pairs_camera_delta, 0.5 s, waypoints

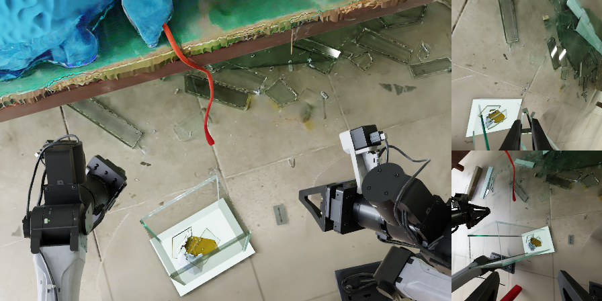R 145 63 934, -60 -18 78, 80 -11 59, 63. L -193 44 1094, 25 -25 94, 56 -75 -35, 13. Camera 1321, 0 -25 -97

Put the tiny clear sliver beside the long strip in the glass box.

R: position x=+0 y=+0 z=+0 grip=-1 | L: position x=+77 y=+26 z=-146 rotation rx=+8.1 ry=+3.2 rz=+11.9 grip=-4
